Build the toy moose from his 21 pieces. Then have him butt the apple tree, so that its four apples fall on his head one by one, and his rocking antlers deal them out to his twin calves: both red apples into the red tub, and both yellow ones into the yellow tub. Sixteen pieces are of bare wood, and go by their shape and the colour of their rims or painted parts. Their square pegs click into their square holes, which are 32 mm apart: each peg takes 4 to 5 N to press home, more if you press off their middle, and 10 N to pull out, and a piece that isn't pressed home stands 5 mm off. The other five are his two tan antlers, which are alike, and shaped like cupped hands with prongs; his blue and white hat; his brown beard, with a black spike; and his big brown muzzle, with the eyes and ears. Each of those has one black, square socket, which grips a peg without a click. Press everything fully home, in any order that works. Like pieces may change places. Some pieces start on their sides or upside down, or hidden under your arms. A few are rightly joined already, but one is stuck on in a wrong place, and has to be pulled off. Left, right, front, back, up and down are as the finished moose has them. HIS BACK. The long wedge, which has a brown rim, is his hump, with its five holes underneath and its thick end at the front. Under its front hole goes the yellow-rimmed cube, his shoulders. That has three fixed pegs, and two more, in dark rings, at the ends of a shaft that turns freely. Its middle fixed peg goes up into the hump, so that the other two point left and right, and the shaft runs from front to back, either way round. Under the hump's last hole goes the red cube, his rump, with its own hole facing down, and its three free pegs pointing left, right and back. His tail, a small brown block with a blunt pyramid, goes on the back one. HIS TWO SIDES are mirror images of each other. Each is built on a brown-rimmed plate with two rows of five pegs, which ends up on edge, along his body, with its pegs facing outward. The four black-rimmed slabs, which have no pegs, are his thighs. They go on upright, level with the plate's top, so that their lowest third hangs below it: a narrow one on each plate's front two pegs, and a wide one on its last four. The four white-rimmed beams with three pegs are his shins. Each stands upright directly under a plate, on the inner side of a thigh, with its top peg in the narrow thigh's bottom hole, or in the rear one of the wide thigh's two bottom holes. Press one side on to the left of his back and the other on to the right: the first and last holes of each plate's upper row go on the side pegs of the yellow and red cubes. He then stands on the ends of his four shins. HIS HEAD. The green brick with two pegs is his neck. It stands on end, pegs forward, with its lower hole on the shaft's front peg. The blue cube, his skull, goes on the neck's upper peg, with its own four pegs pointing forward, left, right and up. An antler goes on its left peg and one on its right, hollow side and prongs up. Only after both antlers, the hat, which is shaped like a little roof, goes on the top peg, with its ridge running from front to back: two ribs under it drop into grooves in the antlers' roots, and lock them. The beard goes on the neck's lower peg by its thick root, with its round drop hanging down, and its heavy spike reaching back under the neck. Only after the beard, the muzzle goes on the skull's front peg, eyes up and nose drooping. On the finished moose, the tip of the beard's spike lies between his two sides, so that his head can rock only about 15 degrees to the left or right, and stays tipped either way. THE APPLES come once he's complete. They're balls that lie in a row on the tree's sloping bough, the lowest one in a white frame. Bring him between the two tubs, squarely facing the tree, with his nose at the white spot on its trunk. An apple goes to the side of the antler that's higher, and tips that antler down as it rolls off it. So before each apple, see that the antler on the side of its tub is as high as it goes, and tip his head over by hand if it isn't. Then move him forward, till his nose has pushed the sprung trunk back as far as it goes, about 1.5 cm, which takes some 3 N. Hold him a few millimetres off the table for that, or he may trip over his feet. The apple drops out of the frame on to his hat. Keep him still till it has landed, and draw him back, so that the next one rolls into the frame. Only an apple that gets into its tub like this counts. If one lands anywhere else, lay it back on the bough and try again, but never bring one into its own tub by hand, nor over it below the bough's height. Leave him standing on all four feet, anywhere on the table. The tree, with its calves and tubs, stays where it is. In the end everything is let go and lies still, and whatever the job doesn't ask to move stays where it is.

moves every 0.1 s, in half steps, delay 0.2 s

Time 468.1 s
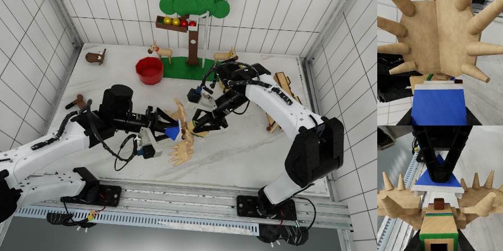C561 R504660336426559469481526595031 L491660332592539502463589474047

R497494508
R497494508
R497494510506502502490
R497494510506502502490
R497494510506502502490
R497494510
R497494508
R497494508
R499494508
R499494508
R499494508
R497494508
R497494508
R499494508
R499494508
R499494508
R499494508
R499494508
R499494508
R499494508
R499496508
R496494506504500502490
R496494504
R494494504504498502490
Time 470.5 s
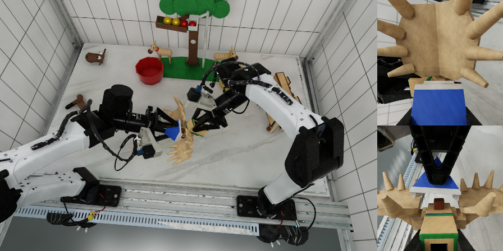C561 R504659337425559470481525595031 L491660332592539502463589474047

R492492503
R492492501504496502490
R490492501
R488492501
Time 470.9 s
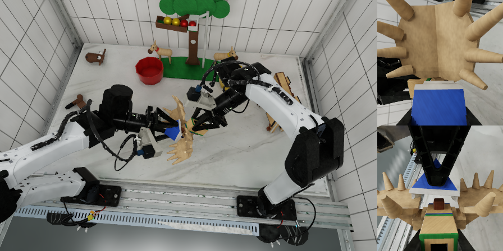C561 R504659337425559470481524595031 L491660332592539502463589475047

R488490501502496504490
R488490501502496506490
R490490501502496506490
R492490501502498506490
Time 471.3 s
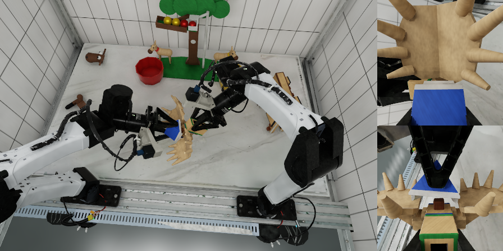C561 R503659337426560470480523595031 L491660332592539502463589475047

R494490498
R495490492500498504490 L500502502
R495490486498496504490 L500504506500498502490
R493492486498496504490 L500504506
R491494487496494504490 L500504504
R489498487496494504490 L500498506502498500490
R489502489496494502490 L502494506
R491504491496496502490 L503490508506498498490
R493504490 L505486508506498498490
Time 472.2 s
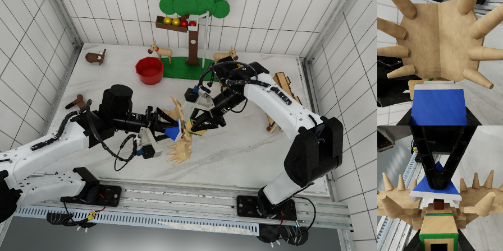C561 R502659336427560469479523595031 L491660332592539502463589475047

R496502496 L502492506504500498490
R496500498498498502490 L502496502502500500490
R496498500 L500502500500500502490
R496498500
R496498500
hold
